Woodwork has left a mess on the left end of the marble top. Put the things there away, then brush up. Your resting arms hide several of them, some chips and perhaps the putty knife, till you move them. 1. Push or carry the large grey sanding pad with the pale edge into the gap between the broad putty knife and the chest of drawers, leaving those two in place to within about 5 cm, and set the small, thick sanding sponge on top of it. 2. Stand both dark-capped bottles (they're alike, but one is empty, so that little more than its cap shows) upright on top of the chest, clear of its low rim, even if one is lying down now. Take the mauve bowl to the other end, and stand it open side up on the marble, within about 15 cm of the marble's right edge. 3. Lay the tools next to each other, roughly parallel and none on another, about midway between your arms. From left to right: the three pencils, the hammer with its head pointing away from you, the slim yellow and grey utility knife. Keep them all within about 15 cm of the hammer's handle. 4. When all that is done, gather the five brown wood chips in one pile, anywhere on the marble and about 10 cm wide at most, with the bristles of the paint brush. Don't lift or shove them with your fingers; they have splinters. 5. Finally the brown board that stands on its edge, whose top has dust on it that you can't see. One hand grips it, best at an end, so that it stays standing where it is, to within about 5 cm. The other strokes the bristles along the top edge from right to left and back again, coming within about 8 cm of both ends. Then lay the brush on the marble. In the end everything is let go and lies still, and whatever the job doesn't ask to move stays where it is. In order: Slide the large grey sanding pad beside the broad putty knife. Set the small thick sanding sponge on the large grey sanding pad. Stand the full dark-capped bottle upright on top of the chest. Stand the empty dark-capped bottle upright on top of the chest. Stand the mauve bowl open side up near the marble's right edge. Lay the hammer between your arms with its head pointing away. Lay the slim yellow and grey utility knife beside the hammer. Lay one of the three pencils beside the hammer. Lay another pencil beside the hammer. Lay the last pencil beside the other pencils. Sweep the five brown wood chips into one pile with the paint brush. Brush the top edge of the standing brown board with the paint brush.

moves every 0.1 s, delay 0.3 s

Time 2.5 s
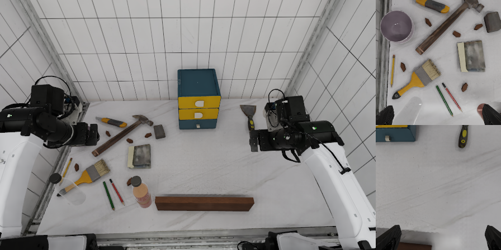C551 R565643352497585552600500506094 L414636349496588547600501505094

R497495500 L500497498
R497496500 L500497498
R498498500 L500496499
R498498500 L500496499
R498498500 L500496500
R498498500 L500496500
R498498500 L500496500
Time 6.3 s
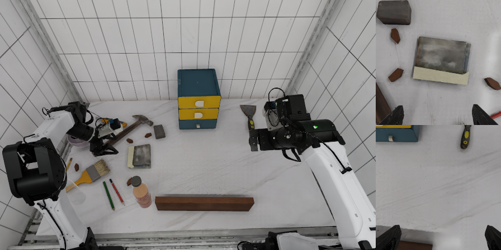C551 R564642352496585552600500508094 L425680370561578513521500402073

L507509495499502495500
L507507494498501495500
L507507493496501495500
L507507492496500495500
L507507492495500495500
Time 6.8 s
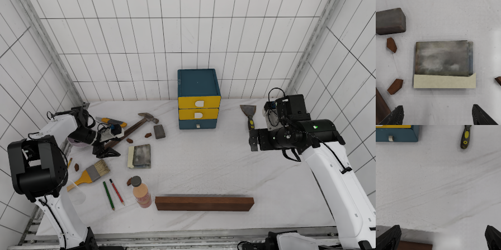C551 R564642352496585552600500508094 L426682371563577514516505401073

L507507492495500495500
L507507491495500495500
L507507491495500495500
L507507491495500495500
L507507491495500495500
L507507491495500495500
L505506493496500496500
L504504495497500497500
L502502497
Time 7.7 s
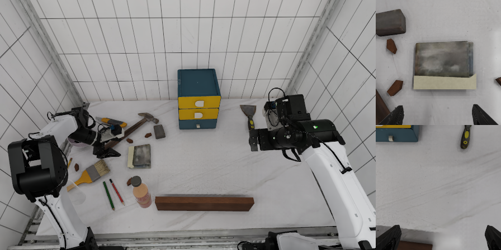C551 R564642352496585552600500508094 L427683370564575513516504401073

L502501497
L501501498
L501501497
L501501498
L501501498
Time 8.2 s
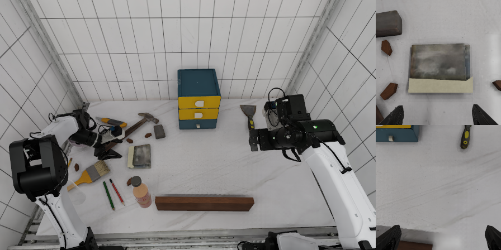C551 R564642352496585552600500508094 L428684369566574512516502401073

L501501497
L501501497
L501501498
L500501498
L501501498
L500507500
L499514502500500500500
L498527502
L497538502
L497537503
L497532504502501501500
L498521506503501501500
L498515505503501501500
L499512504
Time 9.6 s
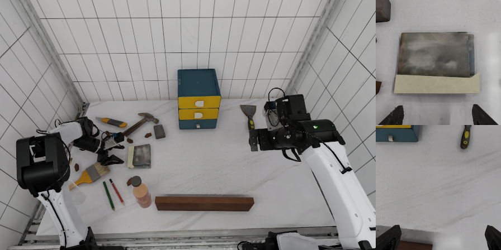C551 R564642352496585552600500508094 L427697369567574510516500401073

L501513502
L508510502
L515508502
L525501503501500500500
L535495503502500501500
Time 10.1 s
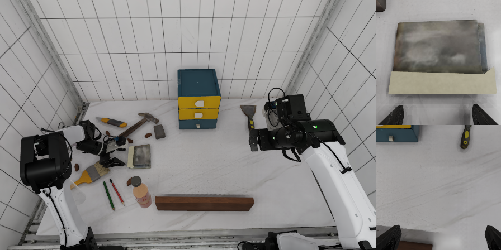C551 R564642352496585552600500508094 L427701370566574512515502401073

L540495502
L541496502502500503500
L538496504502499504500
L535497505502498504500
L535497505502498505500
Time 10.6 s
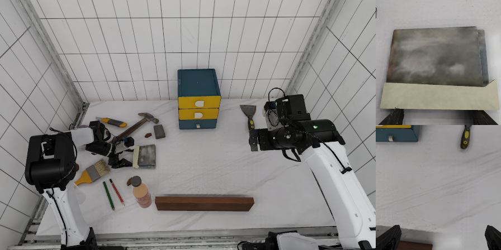C551 R564642352496585552600500508094 L440701369569572510512502401072

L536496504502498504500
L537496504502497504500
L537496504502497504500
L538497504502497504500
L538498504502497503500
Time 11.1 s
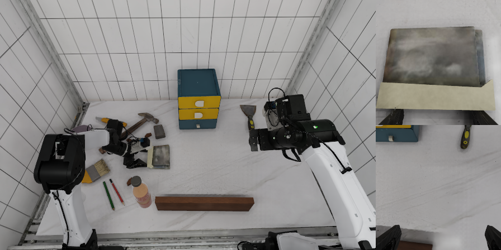C551 R564642352496585552600500508094 L456702369568573508510501401072

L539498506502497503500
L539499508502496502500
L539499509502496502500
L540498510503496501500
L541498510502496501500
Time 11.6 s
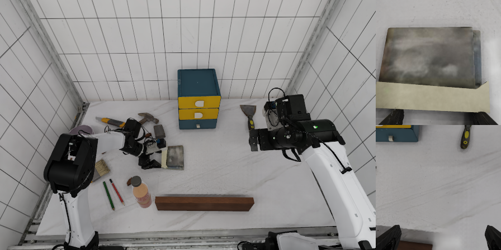C551 R564642352496585552600500508094 L472702367568573506508501400072

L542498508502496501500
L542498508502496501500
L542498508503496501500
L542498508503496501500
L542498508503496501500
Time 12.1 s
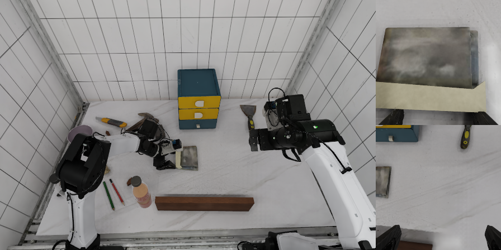C551 R564642352496585552600500508094 L488702366568573505507501400072

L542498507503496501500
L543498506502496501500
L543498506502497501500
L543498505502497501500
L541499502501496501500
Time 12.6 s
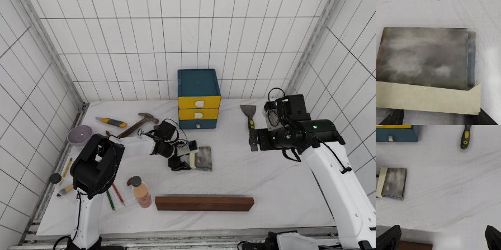C551 R564642352496585552600500508094 L504702365568573504506501400072

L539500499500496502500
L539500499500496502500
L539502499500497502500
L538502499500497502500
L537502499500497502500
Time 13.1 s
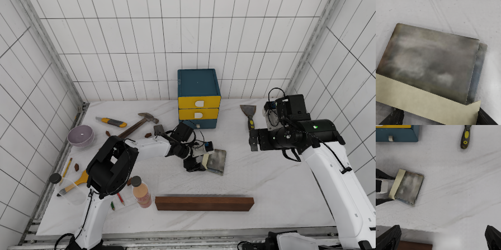C551 R564642352496585552600500508094 L520701363568573503504501400072

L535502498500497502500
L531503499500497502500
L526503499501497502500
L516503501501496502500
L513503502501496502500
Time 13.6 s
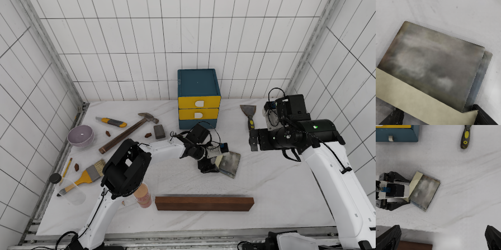C551 R564642352496585552600500508094 L534702361568573501502500400072

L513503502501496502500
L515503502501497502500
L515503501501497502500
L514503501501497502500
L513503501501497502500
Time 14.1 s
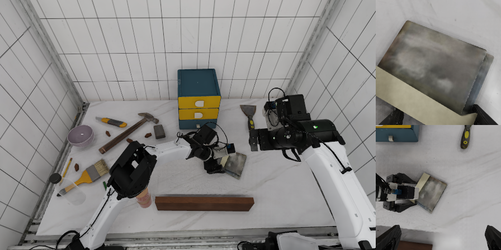C551 R564642352496585552600500508094 L539702361568573501502500400072

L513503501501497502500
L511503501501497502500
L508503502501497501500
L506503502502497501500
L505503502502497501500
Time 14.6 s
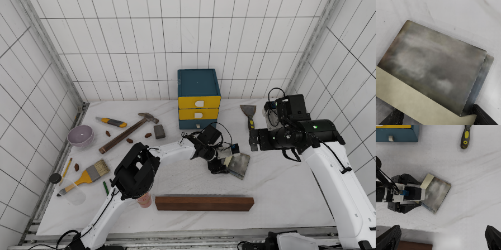C551 R564642352496585552600500508094 L543702361568574501502499400072

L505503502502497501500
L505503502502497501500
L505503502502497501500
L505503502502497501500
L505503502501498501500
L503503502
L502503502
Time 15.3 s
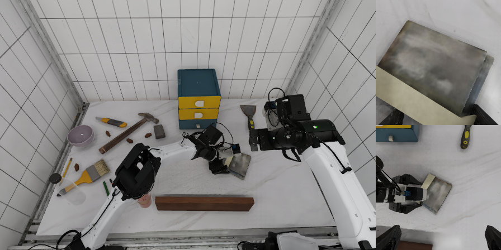C551 R564642352496585552600500508094 L543702361567574502503500400072

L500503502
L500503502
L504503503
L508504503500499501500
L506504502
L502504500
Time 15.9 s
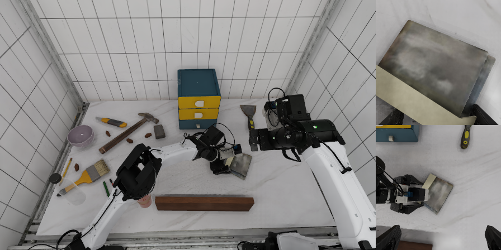C551 R564642352496585552600500508094 L545702361567574503504501400072

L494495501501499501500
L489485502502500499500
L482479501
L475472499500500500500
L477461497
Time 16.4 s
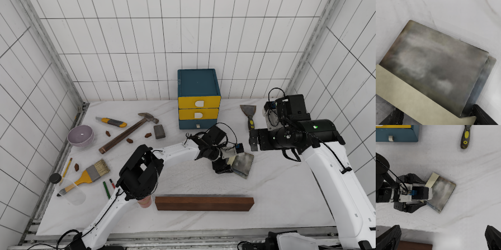C551 R564642352496585552600500508094 L546702362568573504504501400072

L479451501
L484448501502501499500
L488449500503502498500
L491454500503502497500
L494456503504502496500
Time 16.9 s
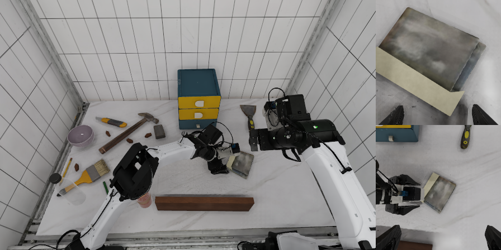C551 R564642352496585552600500508094 L539697359564577502506497400072

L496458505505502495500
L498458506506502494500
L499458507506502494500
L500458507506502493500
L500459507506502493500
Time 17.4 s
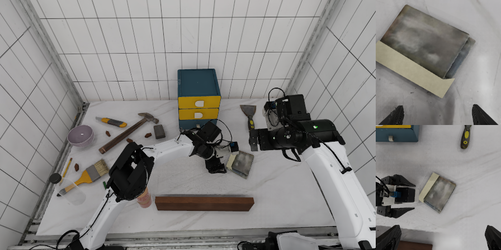C551 R564642352496585552600500508094 L537696358562578500506495400072

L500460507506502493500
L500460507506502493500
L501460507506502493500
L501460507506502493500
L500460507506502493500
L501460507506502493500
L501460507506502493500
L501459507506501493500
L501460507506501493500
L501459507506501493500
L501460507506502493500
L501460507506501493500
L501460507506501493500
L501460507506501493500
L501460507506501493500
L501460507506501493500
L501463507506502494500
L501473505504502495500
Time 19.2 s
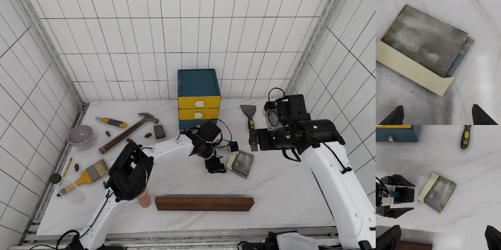C551 R564642352496585552600500508094 L537695358562578500505496400072

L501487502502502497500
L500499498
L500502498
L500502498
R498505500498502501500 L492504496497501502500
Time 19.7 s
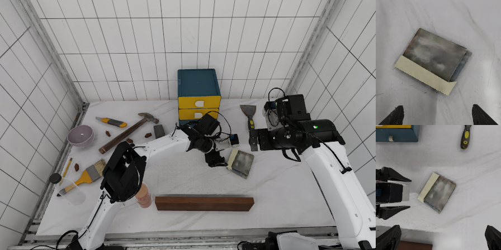C551 R564642352496585552600500508094 L538685360567575504505501400072

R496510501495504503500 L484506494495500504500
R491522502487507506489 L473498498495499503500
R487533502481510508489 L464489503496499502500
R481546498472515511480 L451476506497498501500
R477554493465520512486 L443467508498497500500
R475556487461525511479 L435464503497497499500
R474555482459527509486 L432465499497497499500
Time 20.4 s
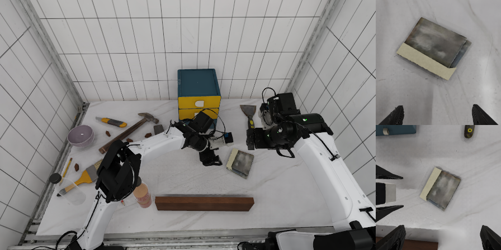C551 R561651354494592538600506501078 L528682363565576503508498400072

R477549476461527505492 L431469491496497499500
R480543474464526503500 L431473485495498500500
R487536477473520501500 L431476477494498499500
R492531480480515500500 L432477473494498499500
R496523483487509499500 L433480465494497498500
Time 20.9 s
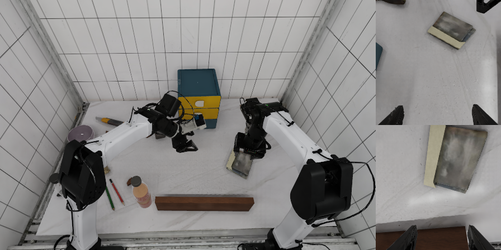C551 R551674353491599494595507470057 L500663366567574511518499402072

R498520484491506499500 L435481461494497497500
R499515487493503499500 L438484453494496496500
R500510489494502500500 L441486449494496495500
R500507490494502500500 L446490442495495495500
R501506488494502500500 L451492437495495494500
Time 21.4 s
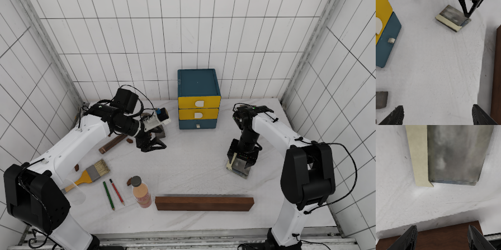C551 R549683350490598483591503458057 L471649357568571519528498404072

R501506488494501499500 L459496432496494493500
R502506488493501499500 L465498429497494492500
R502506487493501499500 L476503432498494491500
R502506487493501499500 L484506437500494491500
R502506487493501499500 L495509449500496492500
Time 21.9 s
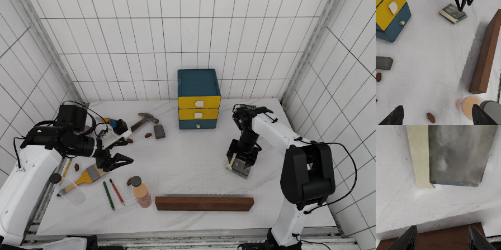C551 R549683351489598484591503458057 L446641332568565534543501410072

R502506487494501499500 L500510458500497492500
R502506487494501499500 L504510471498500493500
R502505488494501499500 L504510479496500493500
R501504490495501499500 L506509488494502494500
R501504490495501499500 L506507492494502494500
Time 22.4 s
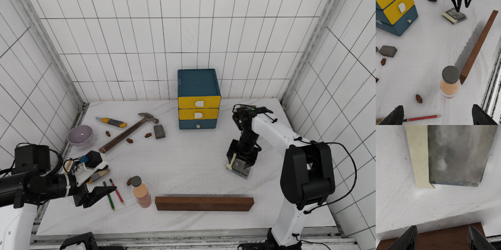C551 R549683350489598483591503458057 L442641315566558547552508415072

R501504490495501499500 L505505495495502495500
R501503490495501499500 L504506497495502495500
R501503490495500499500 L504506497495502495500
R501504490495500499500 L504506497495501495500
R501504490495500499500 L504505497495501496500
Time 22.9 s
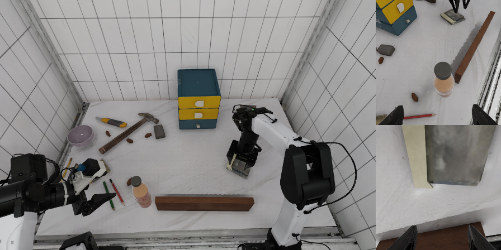C551 R549683350489598483590503457057 L443642312567557546552507415072

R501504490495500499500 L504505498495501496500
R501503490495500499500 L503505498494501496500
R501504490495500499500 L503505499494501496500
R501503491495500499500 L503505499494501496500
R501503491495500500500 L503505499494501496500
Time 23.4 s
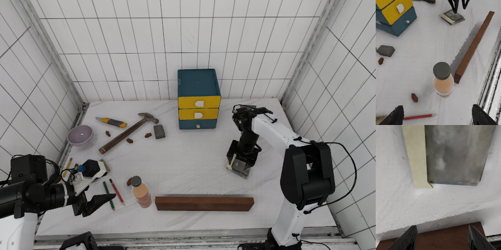C551 R549684350489598483590502457057 L443642312568557546552508415072

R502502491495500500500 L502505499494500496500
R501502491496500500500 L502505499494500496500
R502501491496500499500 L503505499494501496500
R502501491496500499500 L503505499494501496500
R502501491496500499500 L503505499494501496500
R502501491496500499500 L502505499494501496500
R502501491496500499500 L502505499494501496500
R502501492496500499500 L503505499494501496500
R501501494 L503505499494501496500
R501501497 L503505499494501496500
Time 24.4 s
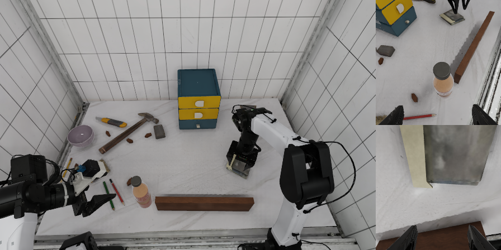C551 R549684349489598481590501457057 L443642312568557546552508415072

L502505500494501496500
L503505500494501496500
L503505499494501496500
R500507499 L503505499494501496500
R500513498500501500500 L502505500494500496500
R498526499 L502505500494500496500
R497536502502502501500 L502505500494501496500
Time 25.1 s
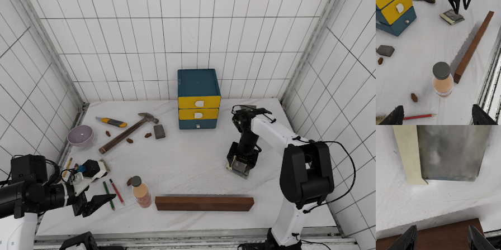C551 R549684347490597478590500457057 L443642312568557546552508415072

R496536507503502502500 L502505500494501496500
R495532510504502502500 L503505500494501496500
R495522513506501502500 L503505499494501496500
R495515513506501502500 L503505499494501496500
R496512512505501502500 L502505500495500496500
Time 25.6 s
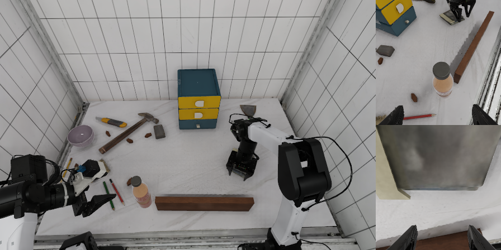C551 R550696343491596473590497456057 L443642312568557546552508415072

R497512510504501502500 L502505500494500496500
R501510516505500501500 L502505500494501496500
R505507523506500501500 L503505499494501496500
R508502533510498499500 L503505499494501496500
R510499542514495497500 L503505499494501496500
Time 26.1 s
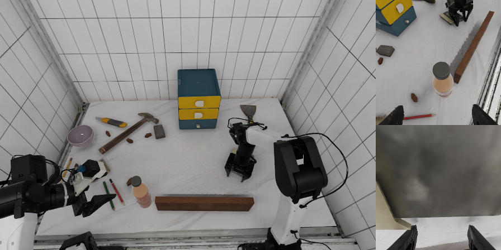C551 R549702345490596476590498456057 L443642312568557546552508415072

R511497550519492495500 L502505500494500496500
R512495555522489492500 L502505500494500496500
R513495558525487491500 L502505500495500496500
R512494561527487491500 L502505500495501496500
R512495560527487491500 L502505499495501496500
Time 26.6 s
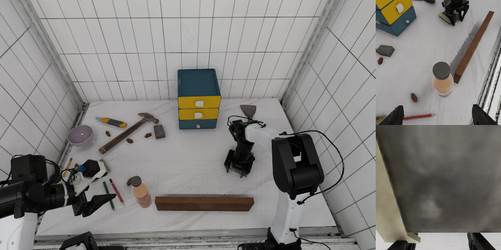C551 R550702354493598484592501461057 L443642312568557546552507415072

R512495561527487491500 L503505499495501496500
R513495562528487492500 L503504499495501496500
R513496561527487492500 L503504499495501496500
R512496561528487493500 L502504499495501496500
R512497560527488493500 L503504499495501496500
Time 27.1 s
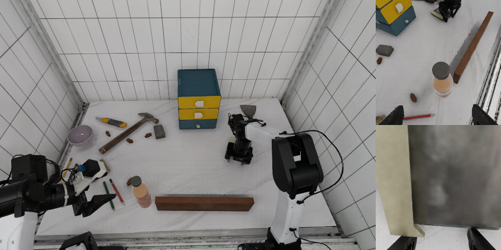C551 R553702370501599510597501477057 L443642312568557546552507415072

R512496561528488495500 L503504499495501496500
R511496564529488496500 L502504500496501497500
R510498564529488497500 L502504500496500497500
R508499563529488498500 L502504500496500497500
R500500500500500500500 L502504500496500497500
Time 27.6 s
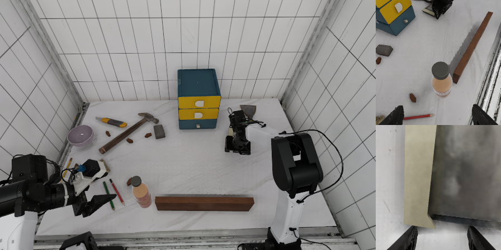C551 R554701386502594535600502491057 L443643312568557545552506415072

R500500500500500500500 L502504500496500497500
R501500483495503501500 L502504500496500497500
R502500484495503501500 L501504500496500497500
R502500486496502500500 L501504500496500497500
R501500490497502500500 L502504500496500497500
